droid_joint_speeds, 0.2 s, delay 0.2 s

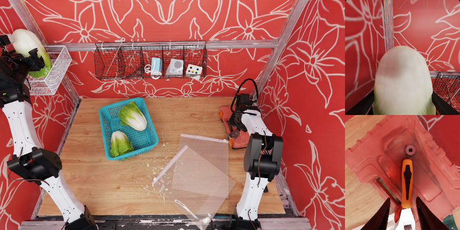R joints -8 119 95 -45 11 23, 471 -399 83, 34 -23 -91, -55 -83 1, 52. L joints 27 125 145 -14 24 -2, 567 520 495, 99 6 10, 6 -100 1, 73. Camera -92 -48 913, 61 0 -79, -1 -100 -1

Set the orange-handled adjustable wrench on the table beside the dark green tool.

[0.00, 0.00, 0.01, 0.00, 0.00, 0.00, 0.45, -0.01, 0.03, 0.05, -0.09, -0.01, 0.05, 0.66]
